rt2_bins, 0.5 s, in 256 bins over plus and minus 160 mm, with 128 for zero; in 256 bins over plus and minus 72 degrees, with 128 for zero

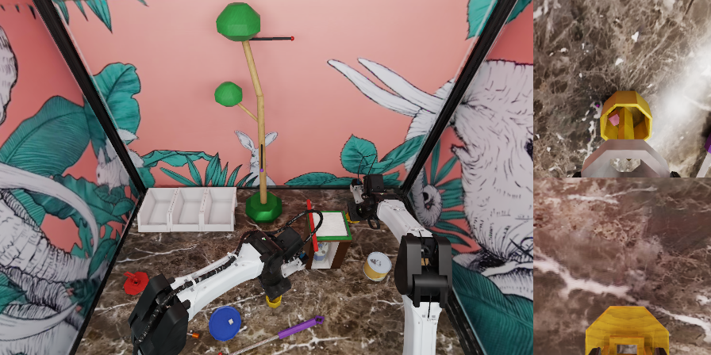R 564 -307 66, 49 6 -87, 13 -99 1, 29. L 269 4 105, 7 -10 -99, -86 -51 -1, 45. Camera -48 15 882, 70 1 -71, 0 -100 -1

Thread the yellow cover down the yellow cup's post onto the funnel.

0 128 128 128 128 128 128 255 128 128 127 128 128 128 255
